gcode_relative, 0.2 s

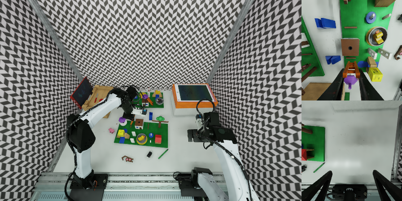R 208 -321 155, 35 0 -94, 0 -100 0, 90. L 347 73 136, 0 -15 -99, -99 11 -2, 30. Camera -47 -54 795, 64 1 -77, 0 -100 -1

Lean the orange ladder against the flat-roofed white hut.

T2 G91 G1 X0.5 Y-0.6 Z-6.1 A0.8 B0.3 C-0.1 S18.6
